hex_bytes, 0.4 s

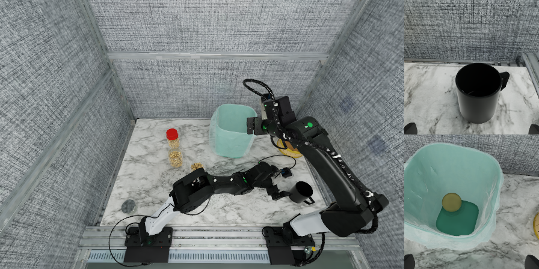R 236 503 480, -7 64 77, 99 -1 10, 92. L 380 728 312, 95 30 4, 4 1 -100, 93. Camera 876, 0 77 64, 100 0 0

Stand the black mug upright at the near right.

7EF7FC8037FD7F57FB0007FE7FD8067FF7F87F6001
